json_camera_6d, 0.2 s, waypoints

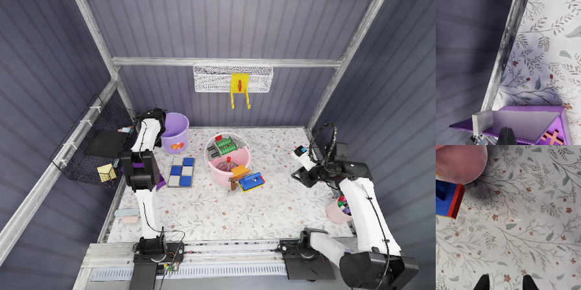R 329 123 746, -36 17 92, 82 -42 40, 28. L -371 17 902, -61 49 63, 76 12 64, 0. Camera 878, 1 -64 -76
{"right": {"position": [0.329, 0.123, 0.746], "rotation": [-0.454, -0.891, -0.012, 0.815, -0.421, 0.398], "gripper": 0.028}, "left": {"position": [-0.371, 0.017, 0.902], "rotation": [-0.240, -0.865, 0.440, 0.757, 0.116, 0.643], "gripper": 0.000}}

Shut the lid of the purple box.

{"right": {"position": [0.329, 0.122, 0.746], "rotation": [-0.455, -0.891, -0.012, 0.814, -0.421, 0.400], "gripper": 0.028}, "left": {"position": [-0.372, 0.017, 0.905], "rotation": [-0.213, -0.851, 0.480, 0.783, 0.145, 0.605], "gripper": 0.000}}
